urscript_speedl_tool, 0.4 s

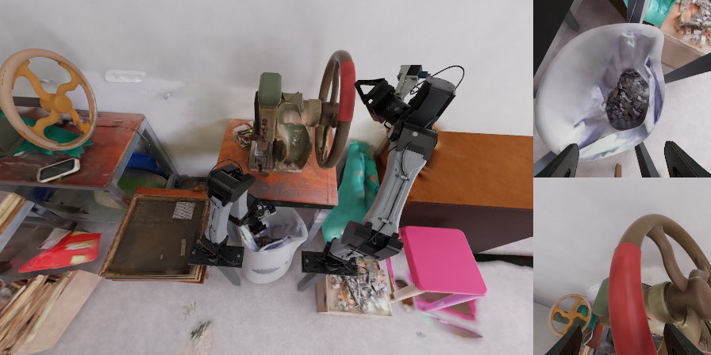R 276 395 539, -45 13 88, 62 75 21, 73. L -14 1015 388, 45 87 19, 40 0 -92, 74. Camera 916, 1 85 53, 100 -1 0

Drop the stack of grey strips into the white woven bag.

speedl(in_tool([0.000, 0.000, 0.000, 0.00, 0.00, 0.00]), a=5) # right
rq_move(52) # right
speedl(in_tool([0.055, 0.003, -0.105, -0.01, -0.02, -0.01]), a=5) # left
rq_move(50) # left
